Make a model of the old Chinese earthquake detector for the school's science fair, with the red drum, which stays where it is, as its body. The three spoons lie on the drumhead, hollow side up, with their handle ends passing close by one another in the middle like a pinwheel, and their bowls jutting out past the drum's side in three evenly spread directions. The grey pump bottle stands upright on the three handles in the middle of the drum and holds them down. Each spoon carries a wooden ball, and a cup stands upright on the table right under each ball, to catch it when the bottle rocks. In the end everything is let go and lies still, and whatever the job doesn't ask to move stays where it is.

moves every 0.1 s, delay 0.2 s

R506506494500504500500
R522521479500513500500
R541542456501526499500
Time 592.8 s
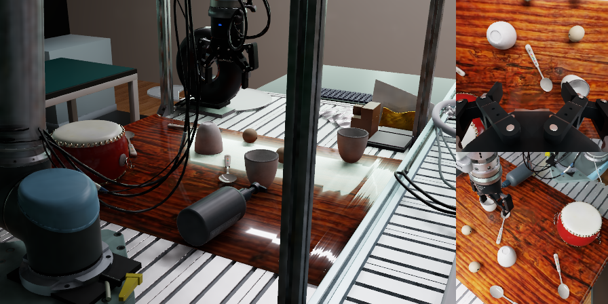C521 R497582556498600498410499544089

R556561433501538498500
R560575415501546498500
R547561429501537498500
R539559429501536499500
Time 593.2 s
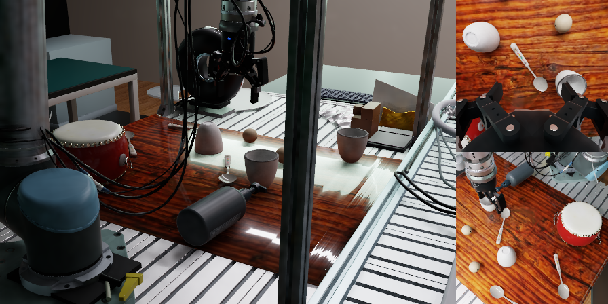C521 R505591547499600499419500559089

R527546443501528499500
R518532459501520499500
R510520474500513499500
R505510486500507500500
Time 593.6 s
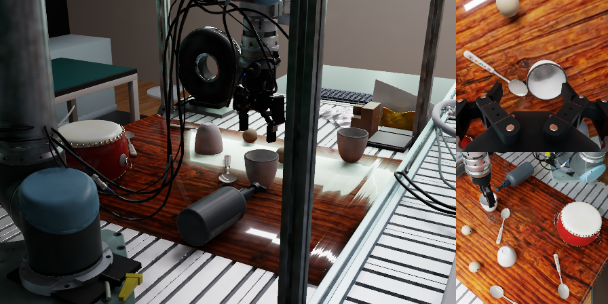C521 R515606529499600500441500581089

R503505493500504500500
R502502497
hold
hold
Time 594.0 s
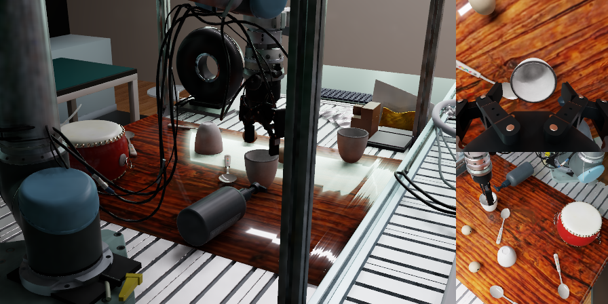C521 R516609525500600500448500585089

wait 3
R500502500
R500505500
R500508500
R499509500
R500510500
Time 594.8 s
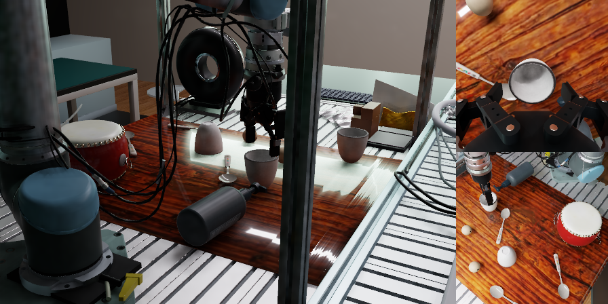C521 R517610524500600500449500586089

R500509500
R500509500
R500509500
R499508499
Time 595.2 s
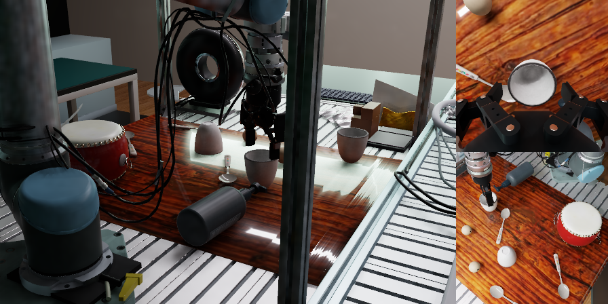C521 R517612524500600500449500586089

R499508499
R499507499
R500507500
R500506500
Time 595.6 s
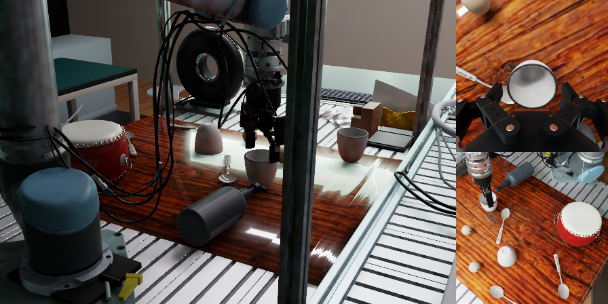C521 R517613524500600500449500586089

R500506500
R500506500
R500506500
R500506500
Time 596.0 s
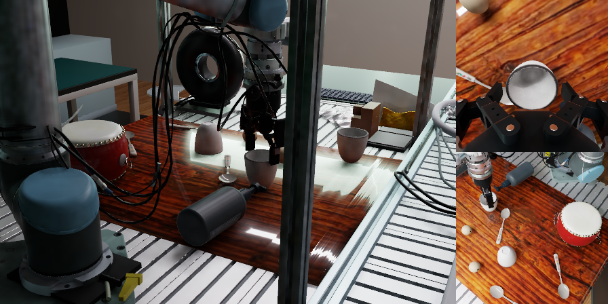C521 R517615524500600500449500586089

R500505500
R500505500
R499505500
R499505500
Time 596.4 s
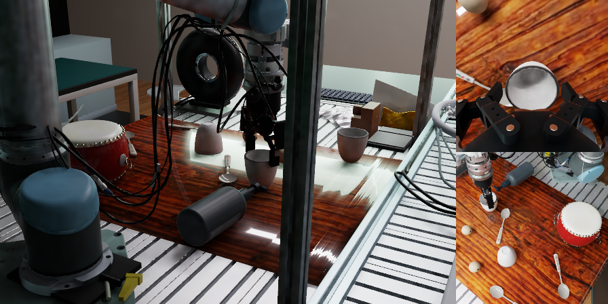C521 R517616524500600500449500586089

R499504499
R499503500
R500502500500499500460
R500502500500499500460
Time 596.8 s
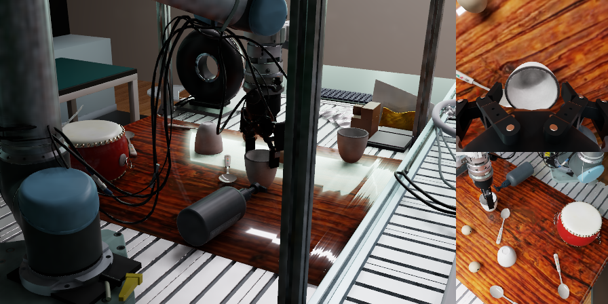C521 R517616524500600500449500586089

R500502500500499500460
hold
R500501500500500500460
R500501500500500500460
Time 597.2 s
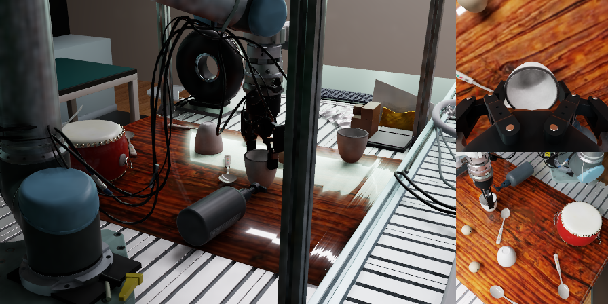C521 R517617524500600500448500586077

R499501499500500500460
R499497499
R499492499
R498482500
R497472500
R485456506
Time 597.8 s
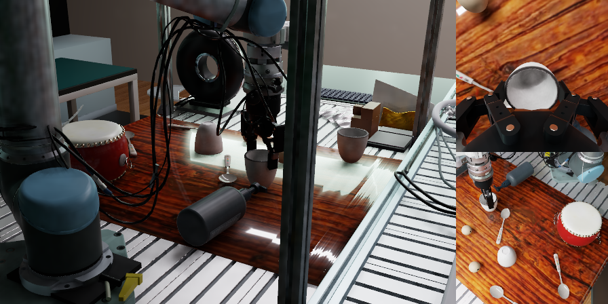C521 R517616524500600500448500585077

R471445510
R472453510
R478465507
R487479504
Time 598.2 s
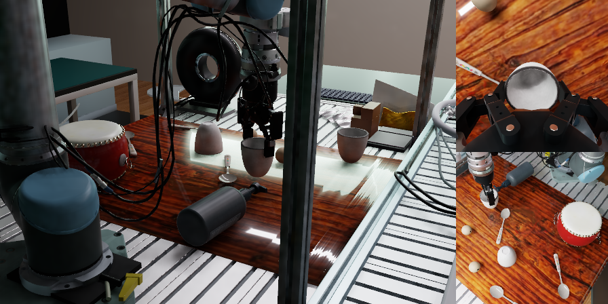C521 R514608525500600500448500585077

R493488502
R497493501
R499496501
R500497501
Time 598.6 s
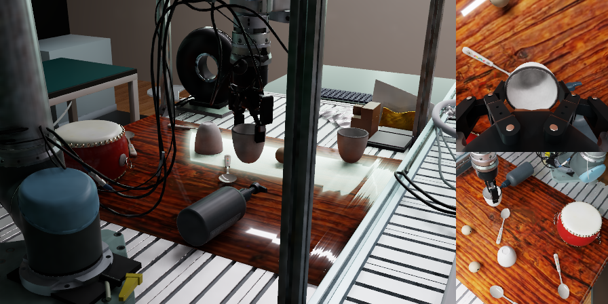C521 R509602527500600500448500585077

hold
hold
hold
hold
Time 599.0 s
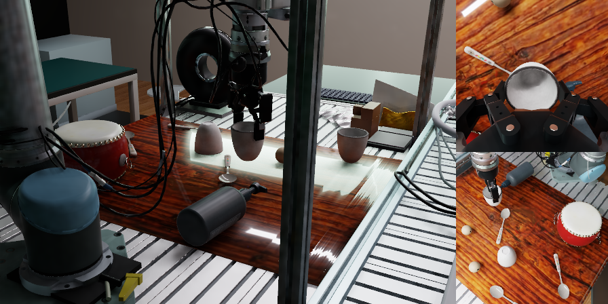C521 R509601527500600500448500585077

hold
R493503504
R473507517
R443514532
R409521546
R380527552
R399523541
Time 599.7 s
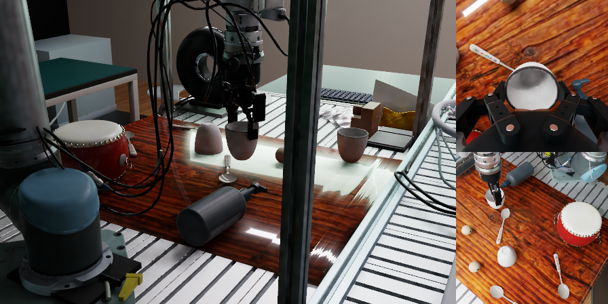C521 R504602531500600500448500585077

R388524536
R386524527
R387524520
R404520513
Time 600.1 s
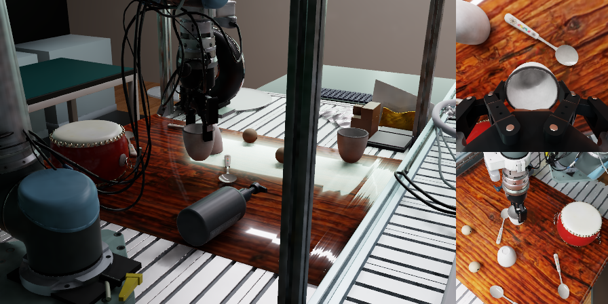C521 R475608544500600500448500585077

R433514507
R459509502
R479505500
R490503500
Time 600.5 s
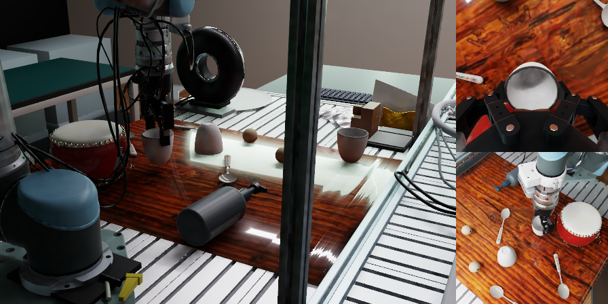C521 R454613548500600500448500585077

R495502499
R497501500
R499501499
hold
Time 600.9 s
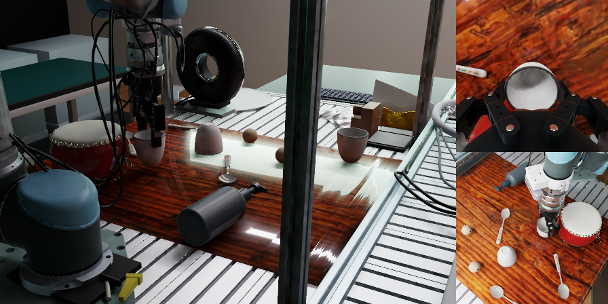C521 R451613548500600500448500585077

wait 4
R501501501
R500502501
R500503501
R499504501
R499505500
R499505500
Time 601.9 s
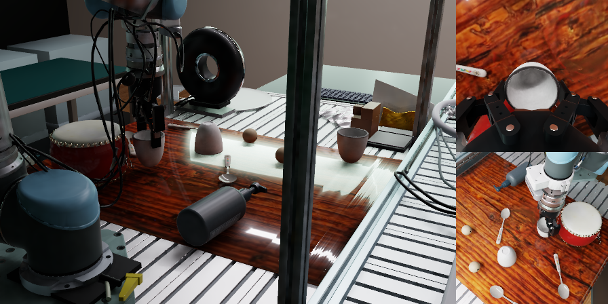C521 R451614548500600500448500585077

R499505500
R499505500
R499506500
R499505500
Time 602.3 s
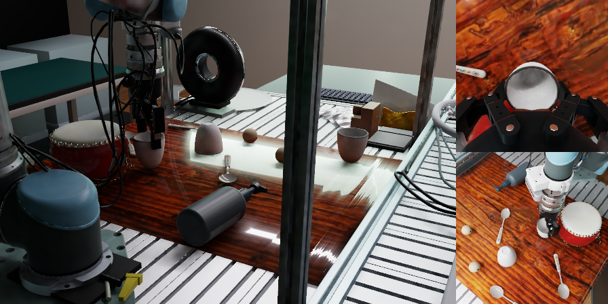C521 R451615548500600500448500585077

R499505500
R499505500
R499505500
R499504500
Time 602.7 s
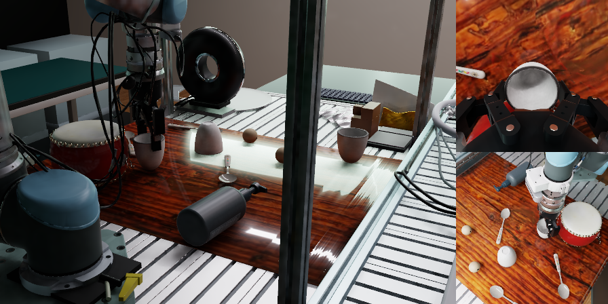C521 R451616548500600500448500585077

R499503500
R499502500
hold
hold
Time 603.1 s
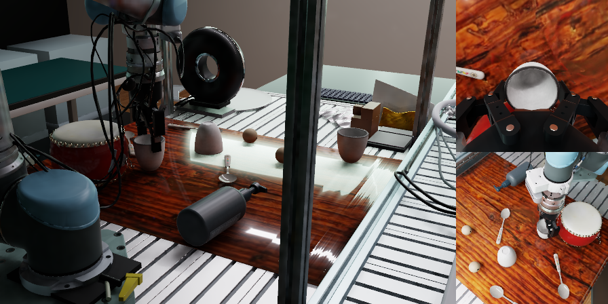C521 R451617548500600500448500585077

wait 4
R500500500500500500514
R500500500500500500513
R500499500500500500513
R500499500500500500513
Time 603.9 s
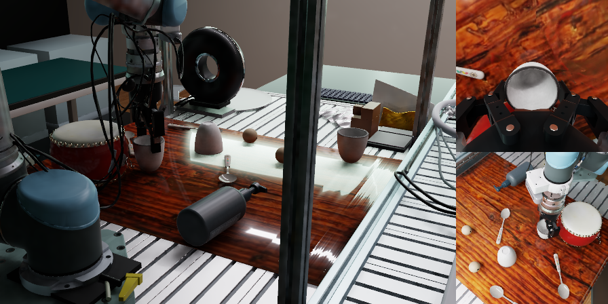C521 R451617548500600500448500585077

R500499500500500500512
hold
R500495500
R500491500
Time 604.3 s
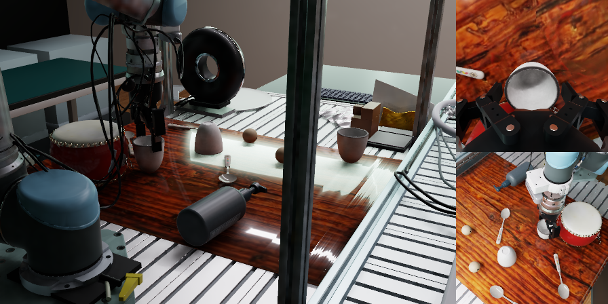C521 R451617548500600500448500585090

R500481501
R500471501
R500467501500505500500
R500465500500509500500
R500473500500509500500
